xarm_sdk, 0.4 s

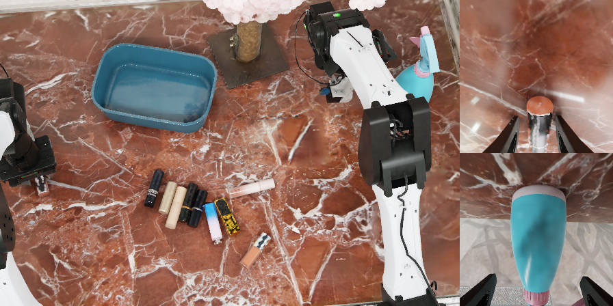R 456 -371 116, 4 -81 -58, 100 5 -1, 87. L 349 342 13, -3 0 -100, 27 -96 -1, 43. Camera -128 3 1149, 40 -3 -92, -9 -100 0
right.set_servo_cartesian([455.5, -371.1, 115.8, -179.4, 54.5, 93.6])
right.set_gripper_position(775)
left.set_servo_cartesian([349.2, 342.0, 13.4, -179.4, 1.7, 15.8])
left.set_gripper_position(380)

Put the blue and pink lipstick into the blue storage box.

right.set_gripper_position(779)
left.set_servo_cartesian([342.3, 324.2, 63.8, -179.3, 1.7, 15.7])
left.set_gripper_position(391)
